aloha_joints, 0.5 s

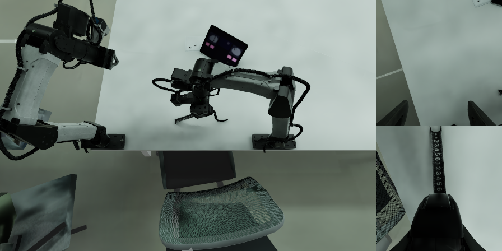R joints 72 115 106 -84 -3 -14, 107 -47 147, -6 -3 -100, 100 -8 -6, 43. L joints -20 70 85 -76 0 0, 254 309 285, 46 -16 -87, -34 -94 0, 76. Camera -205 2 856, 32 0 -95, 0 -100 0
[-0.347, 1.228, 1.484, -1.320, -0.002, 0.003, 0.81, 1.259, 2.004, 1.853, -1.469, -0.047, -0.241, 0.46]

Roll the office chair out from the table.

[-0.347, 1.228, 1.484, -1.320, -0.002, 0.003, 0.80, 1.302, 2.243, 2.000, -1.440, 0.057, -0.188, 0.00]
